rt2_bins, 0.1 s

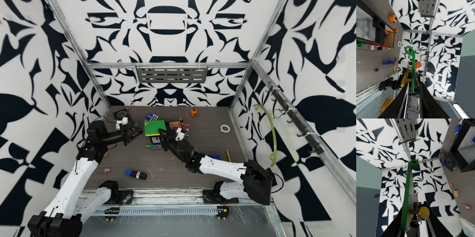R 255 39 305, 73 69 2, -13 17 -98, 30. L 247 137 335, 43 -89 -16, 11 -12 99, 25. Camera -129 -46 891, 63 -2 -77, -1 -100 1

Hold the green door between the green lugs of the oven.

0 128 128 128 128 128 128 255 128 128 128 128 128 128 183
